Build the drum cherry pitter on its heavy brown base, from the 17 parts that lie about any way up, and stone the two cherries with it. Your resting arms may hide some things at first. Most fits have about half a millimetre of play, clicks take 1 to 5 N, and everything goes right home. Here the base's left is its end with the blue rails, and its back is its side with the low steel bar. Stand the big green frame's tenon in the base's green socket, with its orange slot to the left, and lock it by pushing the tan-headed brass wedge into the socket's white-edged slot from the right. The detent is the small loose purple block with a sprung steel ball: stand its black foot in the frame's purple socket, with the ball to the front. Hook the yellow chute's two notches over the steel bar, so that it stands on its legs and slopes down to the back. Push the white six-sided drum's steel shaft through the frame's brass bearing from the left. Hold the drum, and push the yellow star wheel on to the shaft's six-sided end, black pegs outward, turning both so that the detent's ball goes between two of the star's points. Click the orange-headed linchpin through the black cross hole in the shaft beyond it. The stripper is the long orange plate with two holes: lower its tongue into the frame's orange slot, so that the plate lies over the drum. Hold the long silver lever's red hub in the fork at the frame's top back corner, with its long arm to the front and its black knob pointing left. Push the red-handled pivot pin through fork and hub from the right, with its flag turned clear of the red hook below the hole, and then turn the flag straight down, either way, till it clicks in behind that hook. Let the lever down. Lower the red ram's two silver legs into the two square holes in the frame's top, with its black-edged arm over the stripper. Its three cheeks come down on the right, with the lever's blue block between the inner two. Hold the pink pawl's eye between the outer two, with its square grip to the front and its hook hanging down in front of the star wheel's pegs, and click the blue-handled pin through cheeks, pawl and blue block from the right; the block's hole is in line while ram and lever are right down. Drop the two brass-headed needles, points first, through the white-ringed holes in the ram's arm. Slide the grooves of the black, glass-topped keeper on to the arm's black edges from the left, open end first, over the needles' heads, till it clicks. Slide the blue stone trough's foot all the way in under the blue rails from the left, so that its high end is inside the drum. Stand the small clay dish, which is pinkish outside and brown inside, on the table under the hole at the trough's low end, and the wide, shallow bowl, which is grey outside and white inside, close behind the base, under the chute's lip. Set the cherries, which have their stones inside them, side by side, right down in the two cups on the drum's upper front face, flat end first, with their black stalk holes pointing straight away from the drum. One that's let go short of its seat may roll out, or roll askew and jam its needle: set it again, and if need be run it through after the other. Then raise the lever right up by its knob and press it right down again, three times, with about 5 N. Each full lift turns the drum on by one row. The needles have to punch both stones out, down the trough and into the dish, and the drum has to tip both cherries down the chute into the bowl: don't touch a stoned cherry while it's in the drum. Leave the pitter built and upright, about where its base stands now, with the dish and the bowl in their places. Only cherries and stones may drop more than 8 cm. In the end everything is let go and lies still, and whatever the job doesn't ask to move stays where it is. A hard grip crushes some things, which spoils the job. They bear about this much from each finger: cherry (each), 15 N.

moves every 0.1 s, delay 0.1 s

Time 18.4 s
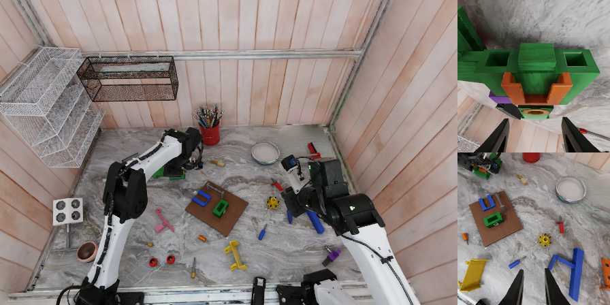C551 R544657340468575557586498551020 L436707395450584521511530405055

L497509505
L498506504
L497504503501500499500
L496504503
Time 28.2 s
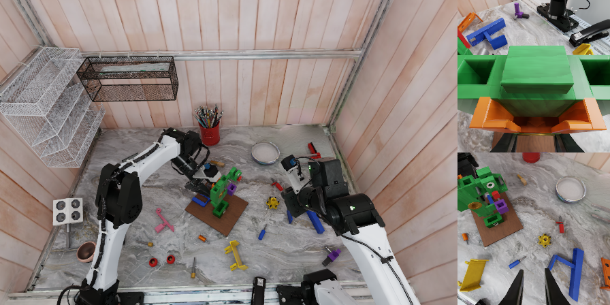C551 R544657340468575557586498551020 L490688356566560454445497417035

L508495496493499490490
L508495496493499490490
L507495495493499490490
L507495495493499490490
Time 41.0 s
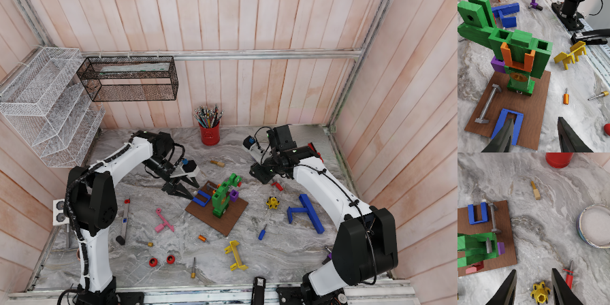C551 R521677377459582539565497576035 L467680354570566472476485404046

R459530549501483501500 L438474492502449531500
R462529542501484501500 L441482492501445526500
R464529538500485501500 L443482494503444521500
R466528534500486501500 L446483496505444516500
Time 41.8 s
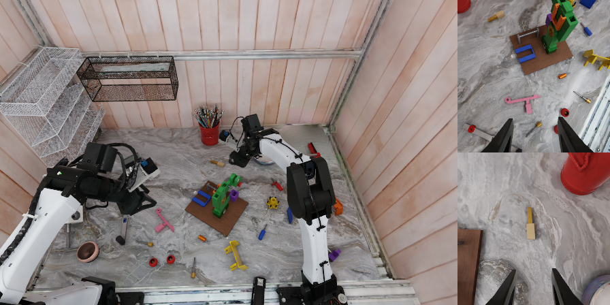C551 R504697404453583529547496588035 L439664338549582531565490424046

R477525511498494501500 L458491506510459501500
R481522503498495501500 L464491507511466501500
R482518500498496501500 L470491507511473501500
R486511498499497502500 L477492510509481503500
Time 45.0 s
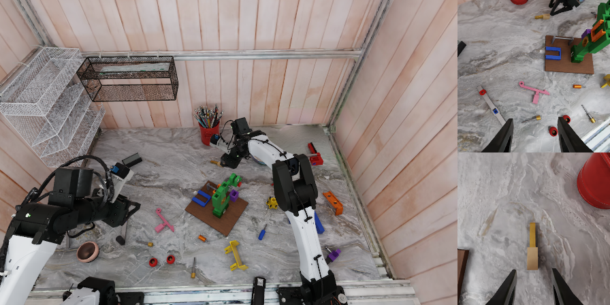C551 R495708407451584524542499591035 L430662333538577551586490451046

R494510506 L488495514506493506500
R494506507 L488495514506493506500
R494507507 L488494513507493505500
R493509506 L488494513507493505500
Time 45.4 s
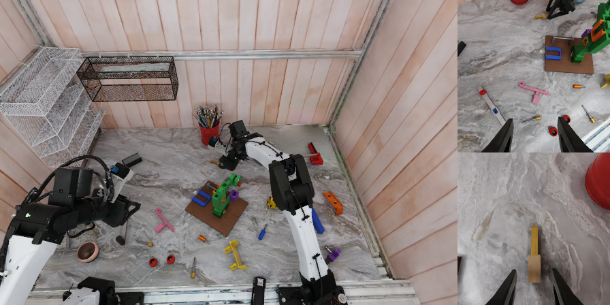C551 R494711407450583524541499591035 L429662334537577551587491451046

R494507506 L489495512506493505500
R494504507501501501500 L489496511505494505500
R493502508 L489497511505494505500
R495501507 L489497511505494505500
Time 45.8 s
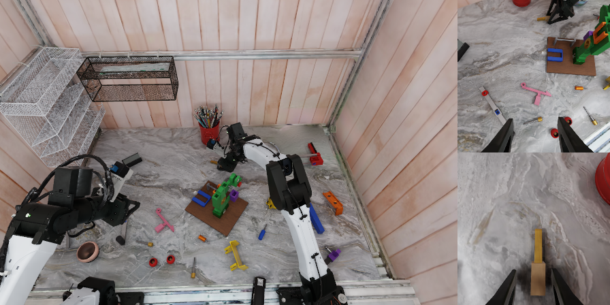C551 R492713408450583523540499591035 L429661334537577552587491452046

R497502504 L490497510505494505500
R499501503 L490497510504494505500
R499501504 L490497510504494505500
R500501504 L490497510504494505500
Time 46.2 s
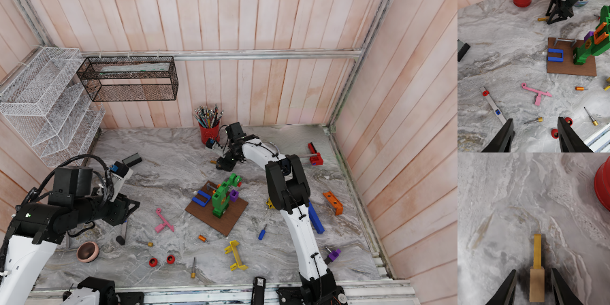C551 R491713408450583523540499592035 L429661334536577553587492452046

R500501504 L490496510505494505500
R500501504 L490496510505494504500
R500501504 L490496509505495504500
R500501504 L490497510504495504500
R500501504 L491497509504495504500
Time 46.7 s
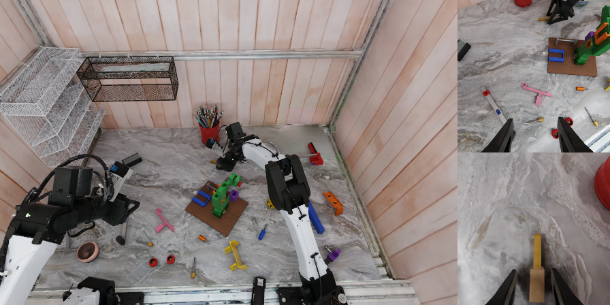C551 R491713408450583523540499591035 L429661335536577553587492452046

R500500504 L491497509504495504500
R500499503 L491497509504495504500
R500499502 L491497509504495504500
L491497509504495504500
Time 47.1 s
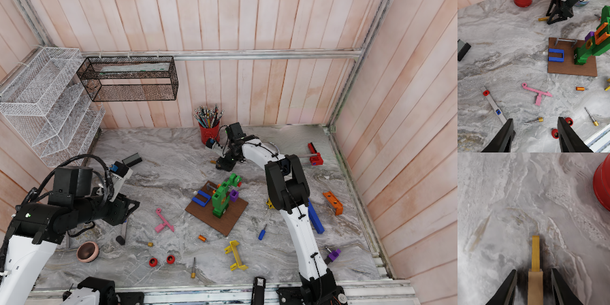C551 R491714408449583524541499591035 L429661335536577553587492452046

L491497509504495504500
L491497509504495504500
L491497509504495504500
L492497508504496504500
L493498507503496503500
L495499504502497502500
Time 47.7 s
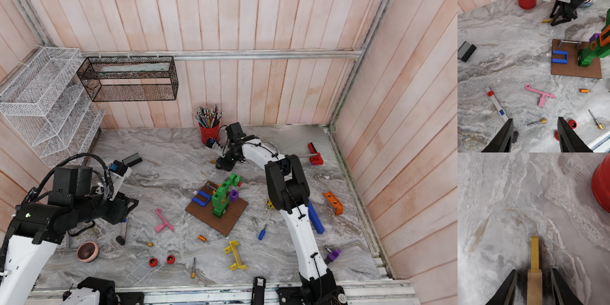C551 R491714409449583524542499591035 L427661336533576556589495454046

L497499503
L498500502
L498500501
L498500501
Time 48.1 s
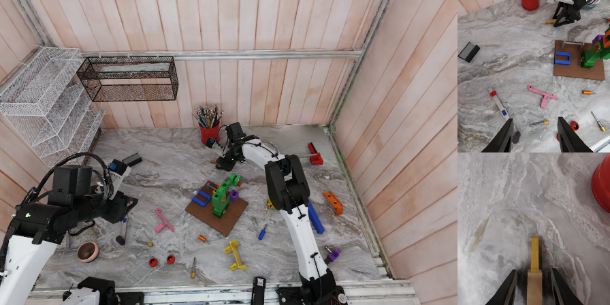C551 R491714409449583524542499591035 L427660337532576557589496455046

L498500501
R501500500500500499464 L498500501
R500500500500500500464 L498500501
R500499500500500500485 L498500501
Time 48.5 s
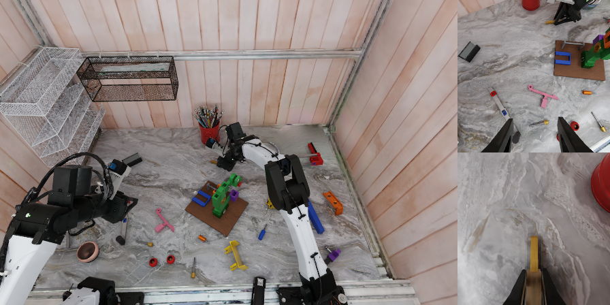C551 R491714409450583524542499591014 L427660337532576557589496455046

R500500500500500500486
R500500500500500500486
R500500500500500500486
hold
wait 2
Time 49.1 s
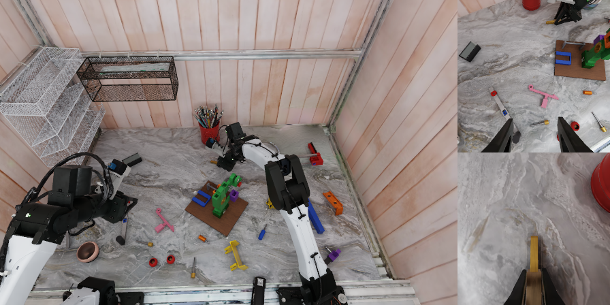C551 R491714409450583524542499591014 L427660337531576557590496456046

hold
hold
hold
R501486498 L511491500503513503500
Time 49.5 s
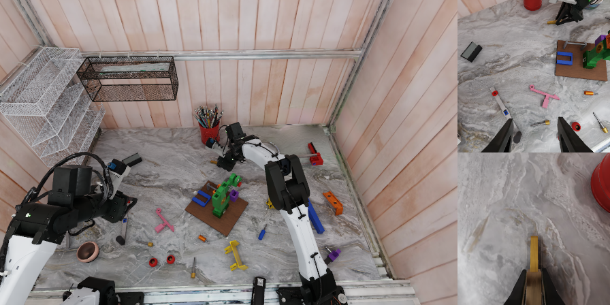C551 R491714409450583524542499591014 L426660337531576557590497456046

R502472496 L522482501505525505500
R501456494503499502490 L536468505511541508484
R500441494507498504490 L547459507516552509484
R501421486513496508490 L552460507520558509491
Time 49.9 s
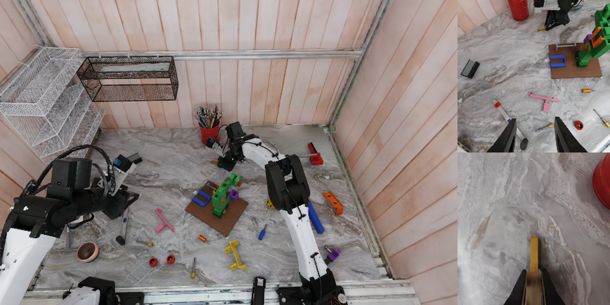C551 R491711408450583524542499591014 L433652341541574554575507434031

R502410478518494511490 L553463505523560509500
R503408470521492514490 L553467503526559507500
R502408469523491515490 L553468503529559505500
R503413467525490516490 L555473503530557502500
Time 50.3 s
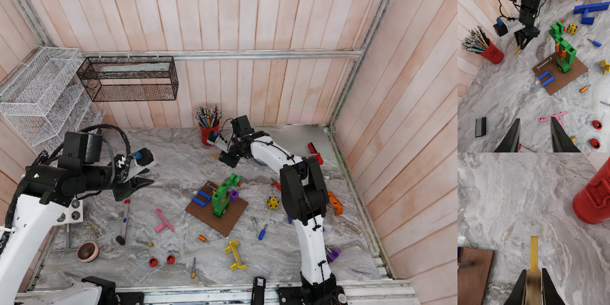C551 R494688399442575533539490591014 L448643347560568542529530409031

R505417465526489516490 L556475505532555500500
R507421461528488516490 L555479505530549498500
R508422459531488516490 L553480505529544496500
R509426456533487516490 L547483505524536495500
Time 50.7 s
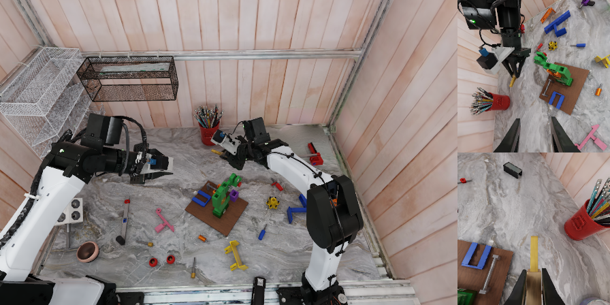C551 R496669385430558541534476591014 L464639351575561526485553417031

R511430455535488516490 L543486505521530495500
R511437455536488516490 L536492503514521495500
R510444454537488515490 L532497501508514496500
R508451454537489515490 L525501497503509496500
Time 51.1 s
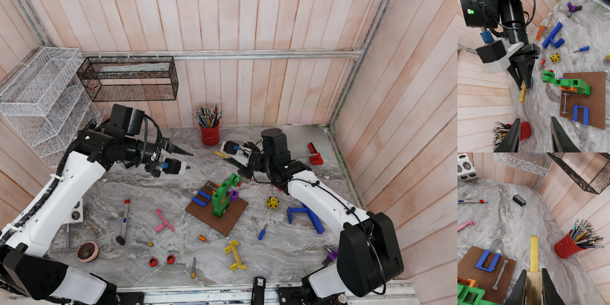C551 R501655369419535547530456585014 L475639354581556518469566431031

R506456455538490514490 L521503494500506497500
R503465458536491513490 L513503495499504498500
R500472462534492511490 L508504495497503499500
R493477476526495508490 L504503496497502499500
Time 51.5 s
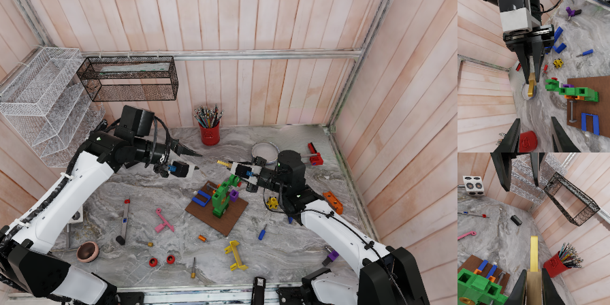C551 R503650357413512547530438572014 L480638354582555517468568434031

R486479488519497506490 L504504496496502499500
R485481497513498504490 L504503496496502499500
R487490503508499502490 L503504496496502499500
R493492504505501501490 L503504496496502500500
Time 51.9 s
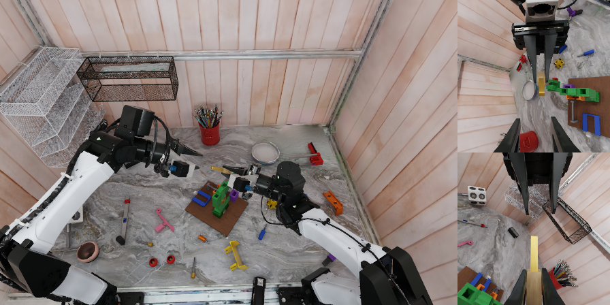C551 R498649353410505543528432568014 L480638354582554517468568434031

R497488502506501501490 L503504496496502500500
R500483501507502502490 L503504496496502500500
R501482501507501502490 L503504496496502500500
R501483501507501502490 L503504496496502500500
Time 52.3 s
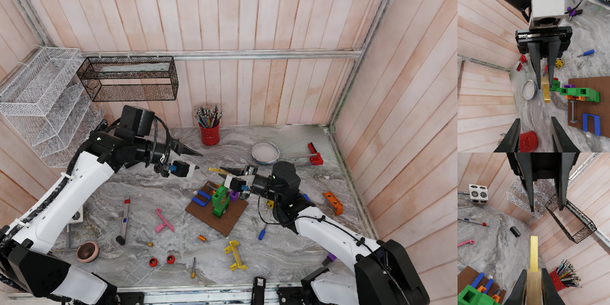C551 R497651354410506543528432568014 L480638354582554517468568434031

R501483500507501502490 L503503495497502499500
R501484500507501502490 L502501495497502499500
R502484500507501502490 L502499495
R502484500507501502490 L501499495
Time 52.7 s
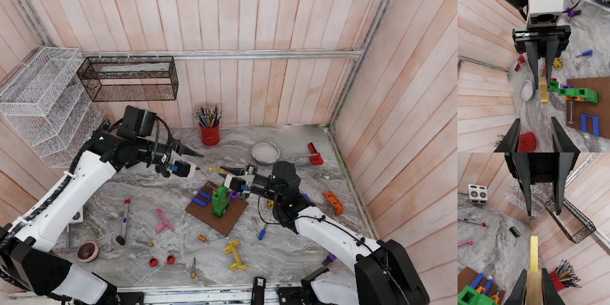C551 R497650354410506543528432568014 L480640354582555515468567433031

R501485500506501502490 L501499496
R502485500506501502490 L501499496
R502485500506501502490 L501499496
R502485500506501502490 L501499496
R501485500506501502490 L501499496
R501485500506501502490 L501499497
R501486500506501502490 L501499498
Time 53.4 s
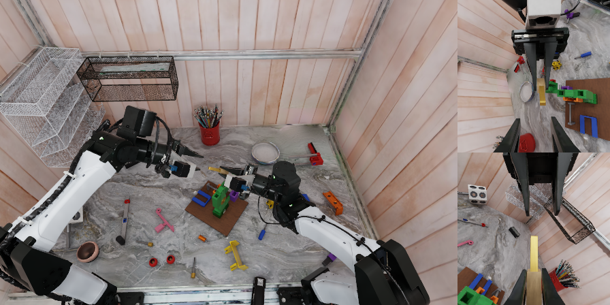C551 R497650354410505543528432567014 L480639354583555514467566433031

R501486500506501501490
R501487500505501501490
R501487500505501501490
R501488499505501501490
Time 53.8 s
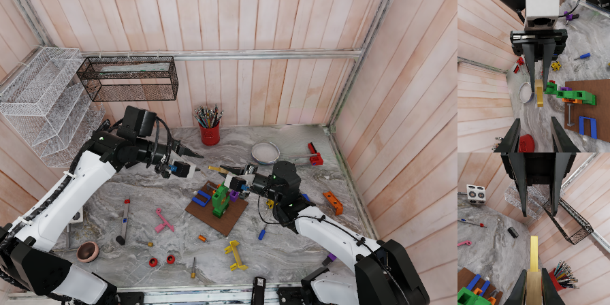C551 R497649354410504543529431567014 L480639353583555513467566432031

R501489499504500501490
R501489499504500501490
R501489499504500501490
R501489499504500501490
R501490499504500501490
R501490499504500501490
R501491499504500501490
R501491499504500501490
R501491499504500501490
R501491499503500501490
R501491499503500501490
R501492499503500501490
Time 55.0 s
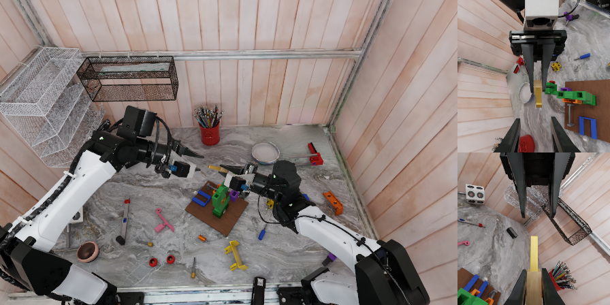C551 R497648354410504544529430566014 L480639353583554513467566432031

R501493498503500501490
R502493498
R502493498
R501493498
R502493499
R502493499
R502493498
R502494499
R502493499
R502493499
R502494499
R502494499
R502494499
R502494499
R502494499
R502494499
R501496499
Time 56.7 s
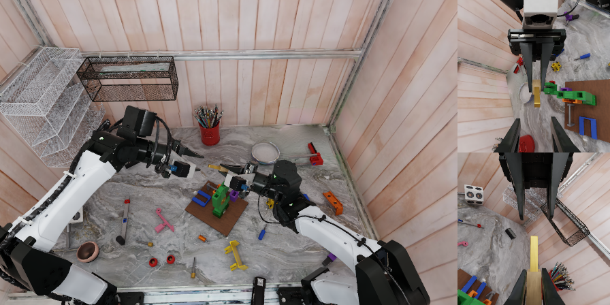C551 R497647354410502544529429564014 L481639353583554513467566432031

R500498499
hold
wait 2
L508504503501499500500
L514506505501498499500
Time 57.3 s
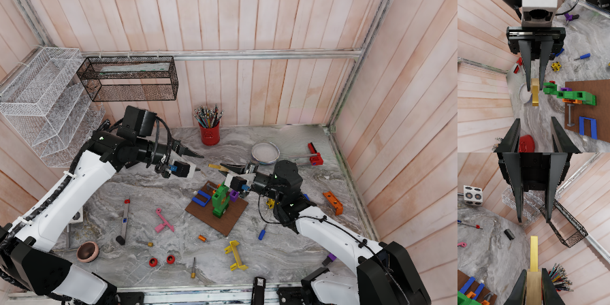C551 R497646354410502544529429564014 L481639353583554513467566432031

L515508507502497499500
L513512509501496500500
L510513511501496501500
L510512510501496501500
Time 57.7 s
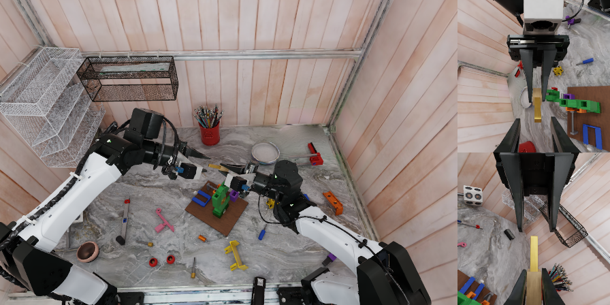C551 R497646354410502544530429564014 L486640353584553513468567433031

L509512509501497501500
L505511508501497502500
L504511506501497502500
L503512505501498502500
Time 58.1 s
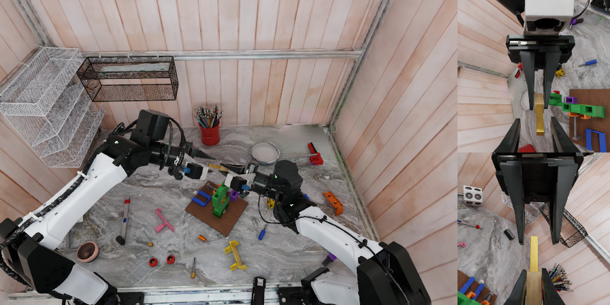C551 R497646354410502544530429564014 L489641353584553513468567433031

L504513504
L503512504
L502511505500498502500
L500509506500498502500
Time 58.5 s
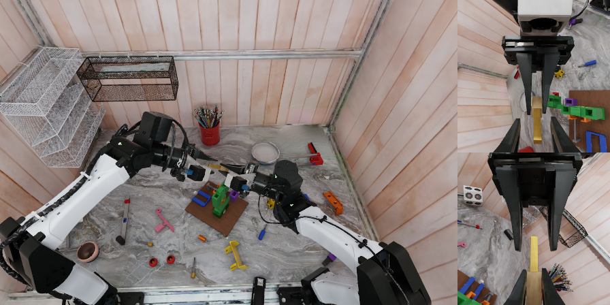C551 R497646354410502544530429564014 L490643353584553512468567433031

L499508506500497502500
L499506505501497502500
L498505505501497502500
L498505505501498502500
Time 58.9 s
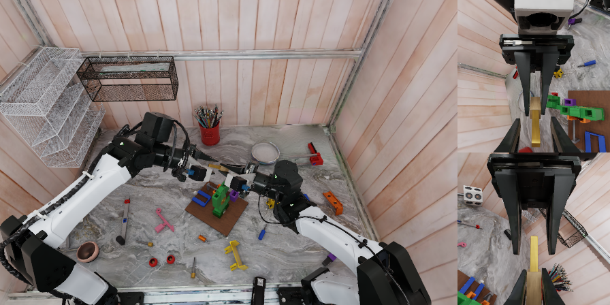C551 R497646354410502544530429564014 L490644353584553512468566432031

L498505505501498501500
L498505505501498501500
L498505505501498501500
L498505505501498502500
L498505505501498501500
L498505505501498501500
L498505505
L498505504
L498505504
L498504504
L498503504
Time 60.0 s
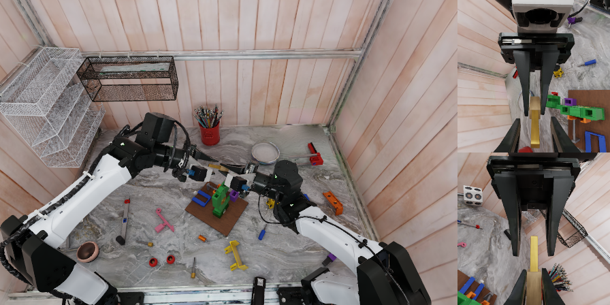C551 R497646354410502544530429564014 L490644353584553512468566432031

L498503503
L498503503
L498503503
L498503503
L498503503
L498503503
L499501502
hold
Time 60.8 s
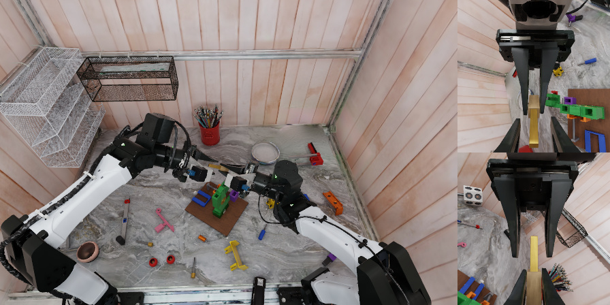C551 R497646354410502544530429564014 L490645354583554513468566432031

hold
L500500501501499500469
L500500500501500500469
L500499500500500500488
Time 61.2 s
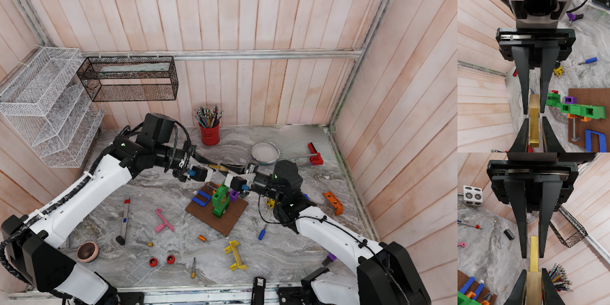C551 R497646354410502543529429564014 L490645354583554514468567433008

L499500500500499501492
L499500500500500501492
L499500500500499501492
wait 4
R500500500500500500516
R500500500500500500516
R507500497500500500514
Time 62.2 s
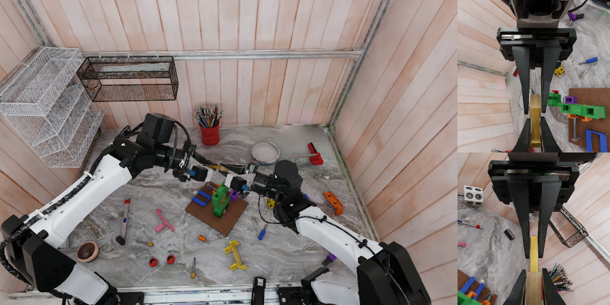C551 R497646354410501543529428563029 L490645355582555515468566432008

R513502494 L500498498
R518504491 L501497497
R519507490 L501497497
R514511492496499498500 L501496498
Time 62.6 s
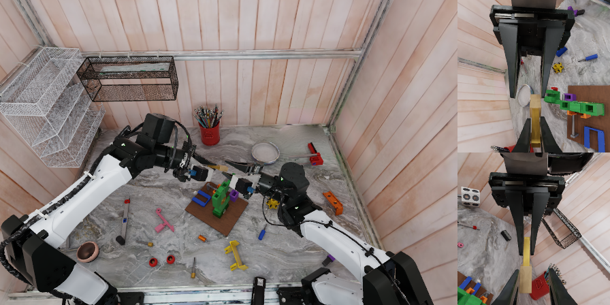C551 R502643352411498545532426560029 L490646355582556515468566432008

R511514493495498497500 L502496498
R509516494494498497500 L502496498
R509517495493499497500 L502496498
R507516495494499497500 L502496498
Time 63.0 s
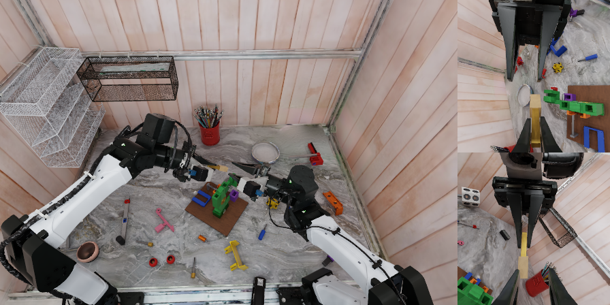C551 R505643350411497545532426559029 L490646355582556515468566432008

R506515496494499497500 L502496498
R507515497494499497500 L501496498
R508515497494499497500 L501496498
R506515497494499497500 L501496498
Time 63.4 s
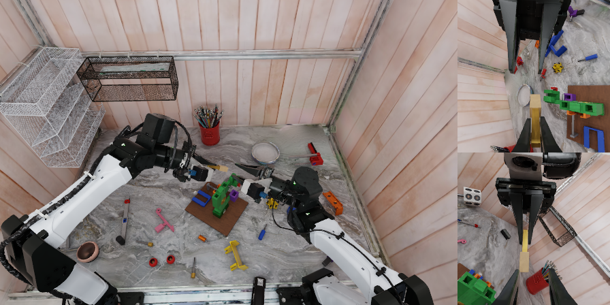C551 R508643349411498545532426560029 L490646355582556515468566432008

R502515498494499498500 L501496498
R500515499494499498500 L502496498
R500516500494499498500 L501496498
R500514500494499498500 L501496498
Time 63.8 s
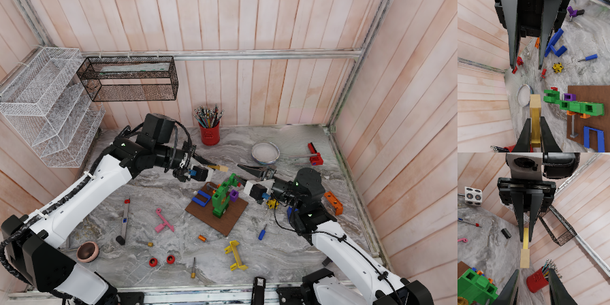C551 R508643348410498544531426560029 L490646355582556515468566432008

R500514500494499498500 L501496498
R500514500494499498500 L501496498
R500513501494499498500 L501496498
R500514501494499498500 L501497498
R500513501494500498500 L501497499
R500513501494500498500 L501498499
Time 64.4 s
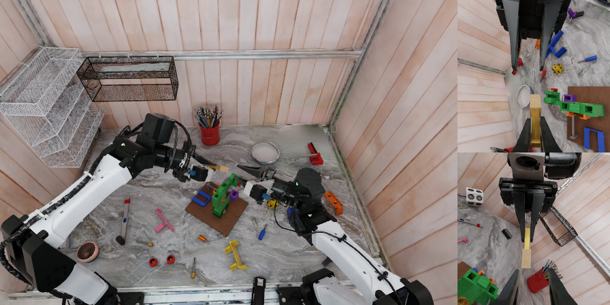C551 R508643348410498544531426560029 L490645354582555514468566432008

R501513501494500498500 L501498500
R500513501495499498500
R500513501495499498500 L500498500
R500513501495500498500
R501513501495500498500
R501513502495500498500
R500513501495500498500
R500513501495500498500
R500513501495500498500
R500513501495499498500
R500513501495499498500
R500513501495500498500
R501513502495500498500
R501513502495500498500
R500502498499498501500 L500500500485491497492
R499491496503497505500 L499501500469481495492
R500496496504492508507 L499501500456474493492
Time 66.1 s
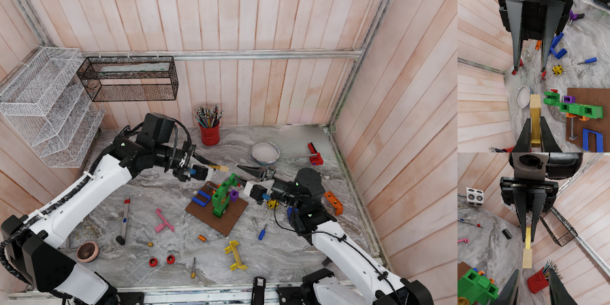C551 R508642347410496543531425559029 L490645354583555514473560425008

R502504497502487510507 L499501501450470492492
R501519506496489507500 L499501501447469492492
R499525510493491504500 L499501501447468492492
R497514505495494503500 L499501501446468492492
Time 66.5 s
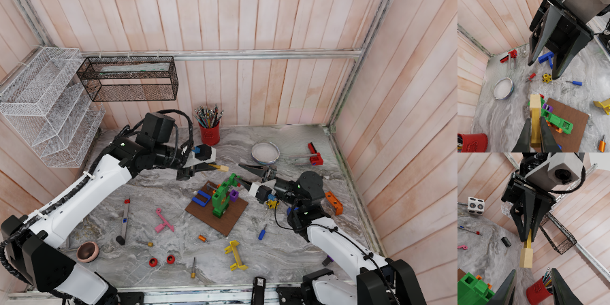C551 R509646349407489535531427561035 L490645354583554512501520402008

R499508502497496502500 L498504502446468492492
R500505500497498501500 L498503502446468492492
R501507501495499500500 L498503503446468492492
R500510502494499499500 L499503503446468492492
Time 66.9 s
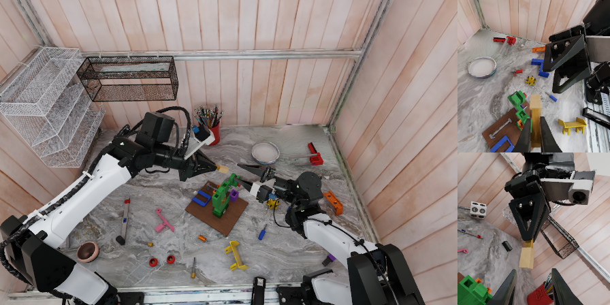C551 R508645349406486532531426560035 L489645353584553510530470409008

R500511503493499499500 L499503503446468492492
R501511503493499499500 L499503504446468493492
R501511503493500499500 L499504504446468493492
R501511504493500499500 L499504505447468493492
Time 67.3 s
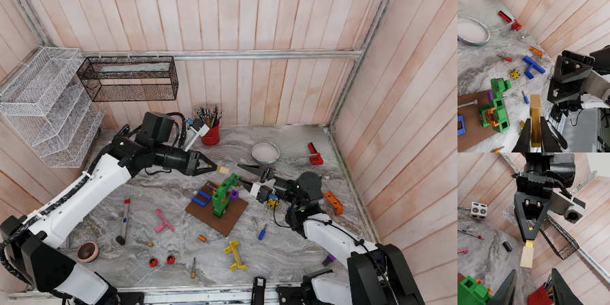C551 R508645349406487531531426560035 L489645352586551509547430447008

R500511504493500499500 L499506506446468493492
R501511504493500499500 L498507507447468493492
R501511504493500499500 L498507507447468493492
R500511504493500499500 L498507508449469494492
